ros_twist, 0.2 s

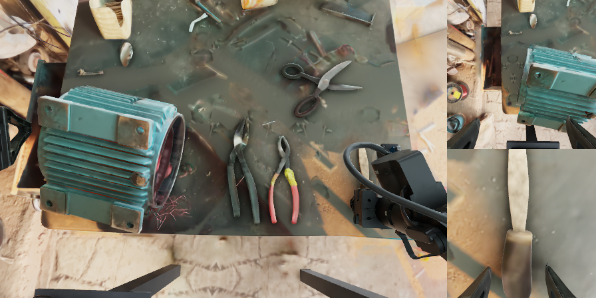R 231 -222 19, 24 -2 -97, -1 -100 1, 57. L 278 354 306, 46 1 -89, -1 -100 -2, 92. Camera 155 52 658, 28 3 -96, 2 -100 -2

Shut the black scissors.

right_twist: {linear: {x: 0.040, y: 0.016, z: 0.132}, angular: {x: 0.02, y: -0.02, z: 0.00}}
right_gripper: {position: 0.057}
left_twist: {linear: {x: 0.000, y: 0.000, z: 0.000}, angular: {x: 0.00, y: 0.00, z: 0.00}}
left_gripper: {position: 0.092}
